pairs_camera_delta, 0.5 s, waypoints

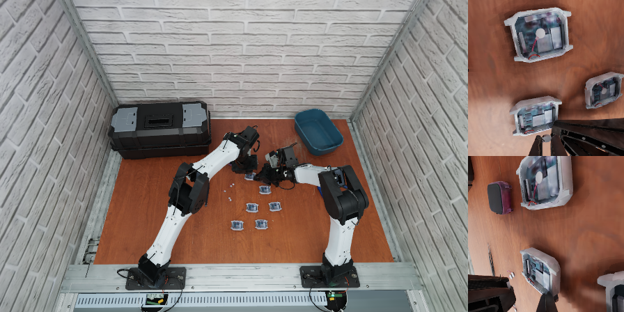R 95 95 1102, -72 19 66, 66 49 58, 0. L 68 68 1089, 28 48 83, 96 -9 -27, 6. Camera 987, 1 -56 -83

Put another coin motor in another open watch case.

R: position x=+1 y=+13 z=+11 rotation rx=-1.5 ry=+1.8 rz=-1.2 grip=+1 | L: position x=-1 y=-4 z=+8 rotation rx=+0.3 ry=+0.2 rz=-0.3 grip=-4
